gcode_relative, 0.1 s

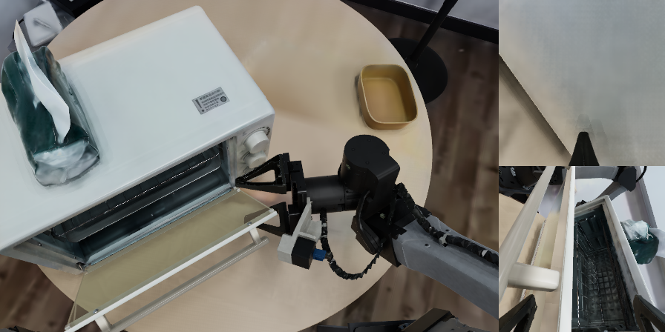R 225 -19 206, -2 99 -13, 35 13 93, 93. L 248 384 78, 48 -81 -34, -17 -47 87, 0. Camera 58 -3 730, 40 -4 -92, -5 -100 2

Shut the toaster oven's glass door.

T1 G91 G1 X7.3 Y5.7 Z5.5 A0.1 B-1.6 C-3.0 S92.7
